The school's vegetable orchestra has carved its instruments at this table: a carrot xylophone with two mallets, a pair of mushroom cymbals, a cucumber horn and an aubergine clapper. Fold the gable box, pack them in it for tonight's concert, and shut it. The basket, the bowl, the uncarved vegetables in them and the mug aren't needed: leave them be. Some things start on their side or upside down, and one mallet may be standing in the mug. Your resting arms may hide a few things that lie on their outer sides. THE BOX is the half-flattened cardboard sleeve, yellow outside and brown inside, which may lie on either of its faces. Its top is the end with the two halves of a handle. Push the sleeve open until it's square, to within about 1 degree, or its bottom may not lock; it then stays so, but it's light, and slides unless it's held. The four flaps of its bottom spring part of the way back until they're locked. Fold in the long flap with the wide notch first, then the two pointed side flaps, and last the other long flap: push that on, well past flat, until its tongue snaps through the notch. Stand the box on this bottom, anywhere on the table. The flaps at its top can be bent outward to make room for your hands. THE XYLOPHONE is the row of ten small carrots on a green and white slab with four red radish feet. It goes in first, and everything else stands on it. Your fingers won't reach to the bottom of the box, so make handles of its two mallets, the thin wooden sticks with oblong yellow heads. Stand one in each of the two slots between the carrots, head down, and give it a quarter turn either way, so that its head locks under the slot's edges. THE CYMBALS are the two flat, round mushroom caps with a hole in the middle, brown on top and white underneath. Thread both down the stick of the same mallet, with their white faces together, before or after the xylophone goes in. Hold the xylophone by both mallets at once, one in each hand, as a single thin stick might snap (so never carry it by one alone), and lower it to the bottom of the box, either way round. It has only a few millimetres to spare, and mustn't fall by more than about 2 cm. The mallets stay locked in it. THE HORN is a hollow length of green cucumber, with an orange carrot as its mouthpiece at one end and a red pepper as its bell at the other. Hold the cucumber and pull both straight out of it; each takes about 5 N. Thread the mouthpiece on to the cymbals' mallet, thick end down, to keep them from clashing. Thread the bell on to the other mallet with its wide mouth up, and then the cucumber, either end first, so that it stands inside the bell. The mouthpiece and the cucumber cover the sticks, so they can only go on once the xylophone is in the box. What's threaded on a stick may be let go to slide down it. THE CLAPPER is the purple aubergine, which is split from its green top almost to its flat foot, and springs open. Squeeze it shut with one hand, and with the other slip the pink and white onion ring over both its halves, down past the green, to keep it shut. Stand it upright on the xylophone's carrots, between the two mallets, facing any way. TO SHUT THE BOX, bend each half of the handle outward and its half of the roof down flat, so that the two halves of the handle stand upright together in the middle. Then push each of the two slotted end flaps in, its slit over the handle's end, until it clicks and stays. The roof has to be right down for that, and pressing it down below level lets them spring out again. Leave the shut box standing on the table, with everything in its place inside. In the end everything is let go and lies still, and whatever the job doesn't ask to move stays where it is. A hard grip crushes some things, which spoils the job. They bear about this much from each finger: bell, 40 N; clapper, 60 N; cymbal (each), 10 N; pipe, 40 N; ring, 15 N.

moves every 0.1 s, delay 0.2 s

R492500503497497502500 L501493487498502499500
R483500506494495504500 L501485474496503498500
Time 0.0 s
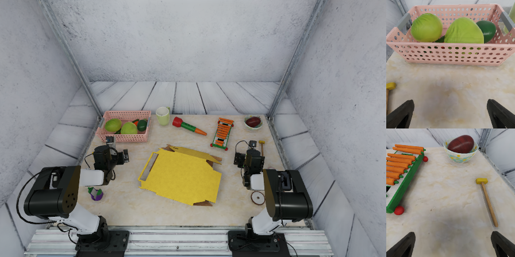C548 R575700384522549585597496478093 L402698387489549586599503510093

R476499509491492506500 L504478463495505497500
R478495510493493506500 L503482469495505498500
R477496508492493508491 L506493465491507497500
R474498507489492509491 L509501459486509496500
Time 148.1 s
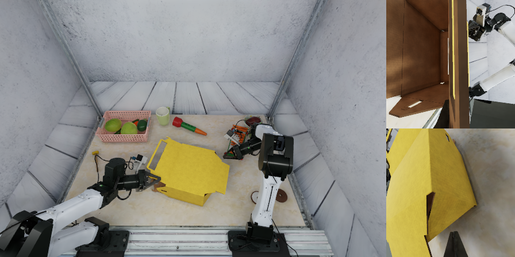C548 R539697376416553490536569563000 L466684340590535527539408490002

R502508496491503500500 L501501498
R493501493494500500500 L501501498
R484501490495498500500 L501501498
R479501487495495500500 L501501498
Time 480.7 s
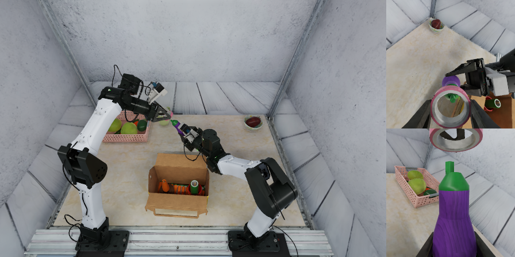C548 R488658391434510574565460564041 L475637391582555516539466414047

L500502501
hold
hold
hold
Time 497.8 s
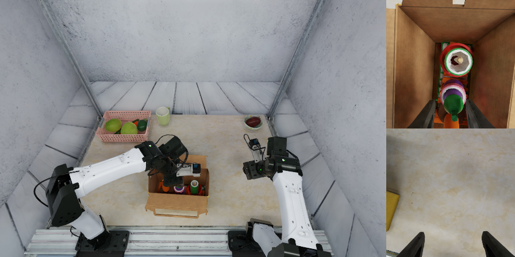C548 R564673348488587547597500525070 L491675335539592504503503400040

L492488494497501504500
L492501494497501504500
L495501496498501503500
L497500498
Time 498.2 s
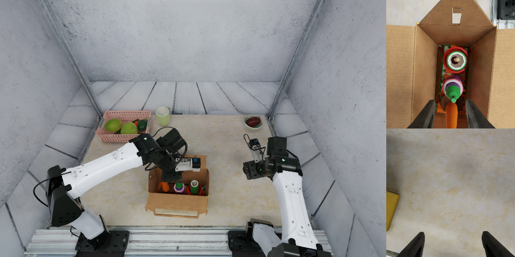C548 R564673348488587547597500525070 L489669334538593503503502400040

L498500498
hold
hold
hold
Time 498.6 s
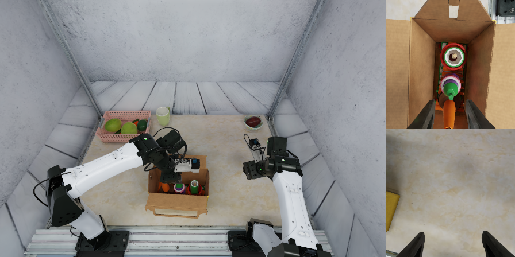C548 R564673348488587548597500525070 L488669333536593502503501400040

hold
hold
hold
hold
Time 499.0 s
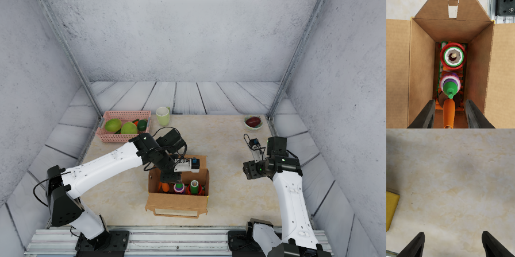C548 R564673348488587548597500525070 L488668333536593502502501400040

R494502502499492501495 L497481499500500500495
R487503504498484502495 L493460498500499500495
R480505505497477504494 L474463487499499500494
R475507503497472506494 L453481473498499502494
R472507500497470507494 L434501459494497502494
R471506499497469508494 L430502456493496497494
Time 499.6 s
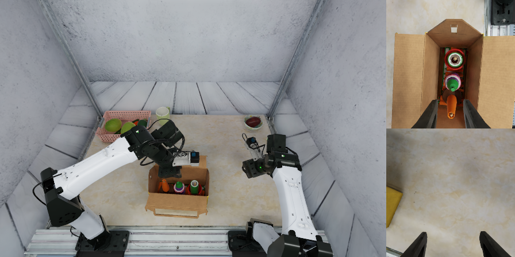C548 R561674351479587544592502539062 L485657331539592504502503400031

R470505499498469509494 L436500459493493488494
R469505498499469510494 L442501459493491482494
R468506497500469512494 L448502460495491479494
R468505497501470513494 L454501460498491477494
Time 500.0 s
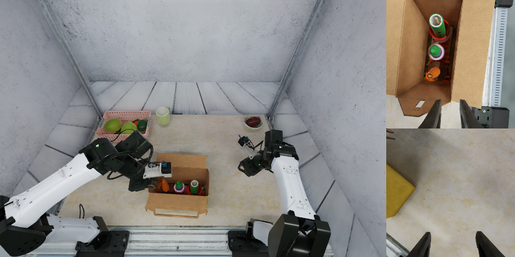C548 R555676353463586535578508562053 L461657319545589504511499401022

R468504497501470514494 L467507467501492476494
R467503497502470515494 L478515471503494477494
R466503497503471516494 L497530482505497476494
R466503496504472517494 L512539492507499475495
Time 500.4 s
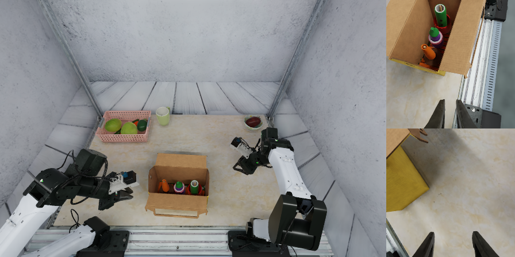C548 R548678355447581524557513581044 L445658310563576519528501404013

R466502496505473519494 L526546501508503473495
R466501496505474520494 L532544511510503470495
R466500496506476521494 L527523514508502476495
R466499496507477522494 L519500513507501483500
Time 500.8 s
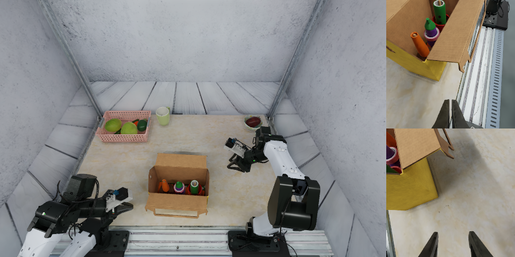C548 R539680357432573513533513594035 L448678307576561523530498405000

R466498496508478523494 L512482511506501488500
R466498497508480524494 L508486507504501492500
R465498498509482525494 L506492503502501494507
R466498499510483526494 L505494502501500495500
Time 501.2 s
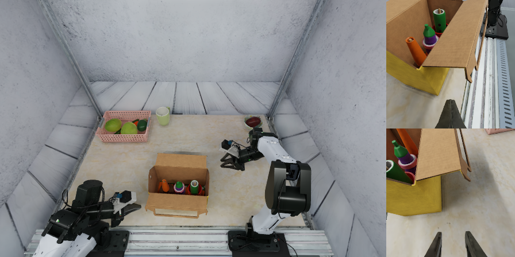C548 R530682359419559502509508599026 L451679309582551525529500404000

R475496498507489520494 L503497502500500496500
R485494497503494515494
R492492495500498510494 L501502499
R494494494497499507494 L500503499
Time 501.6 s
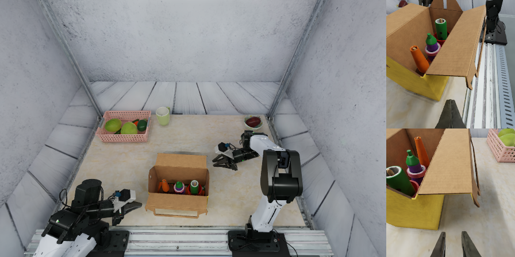C548 R523683360411545496495498600018 L453677310585547525529500404000

R495496494496499506495 L500502500
R496497493495499505495
R496498493495500504495
R497499494495500502495
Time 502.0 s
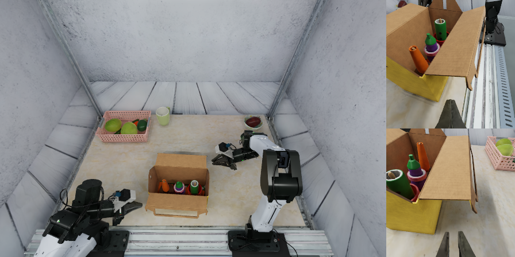C548 R522681360409542496494496600009 L453677310585547525529499404000

R498500495496500501500
R499501496496500500500
R500502497
R500502498
